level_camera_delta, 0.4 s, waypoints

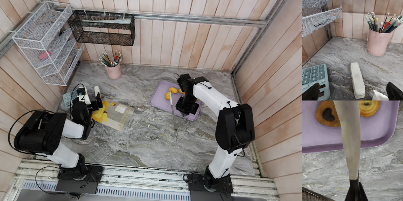R 192 747 415, 0 100 -2, 87 -1 -49, 5. L -325 722 512, -12 18 98, 99 -2 13, 93. Camera 842, 2 83 56, 100 -2 0

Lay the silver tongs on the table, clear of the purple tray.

R520501461501445500495
